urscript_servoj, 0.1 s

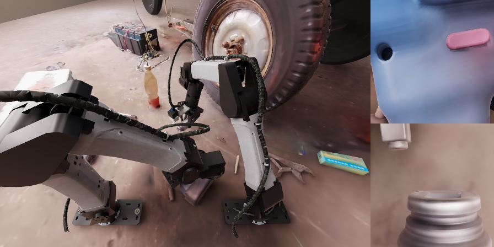R joints 25 132 109 -78 -17 -109, 345 -16 51, -28 18 -94, 72 68 -9, 40. L joints -76 92 47 -47 -28 -114, 135 21 35, 45 16 -88, 57 -81 15, 45. Camera -104 1 551, 67 -2 -75, -1 -100 2
servoj([0.4347, 2.3053, 1.9078, -1.3609, -0.2906, -1.9046]) # right
rq_move(146) # right
servoj([-1.3216, 1.6124, 0.8167, -0.8201, -0.4931, -1.9893]) # left
rq_move(132) # left

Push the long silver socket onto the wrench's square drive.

servoj([0.4342, 2.3117, 1.9018, -1.3804, -0.2919, -1.9144]) # right
rq_move(255) # right
servoj([-1.3200, 1.6061, 0.8071, -0.7946, -0.5051, -1.9880]) # left
rq_move(255) # left
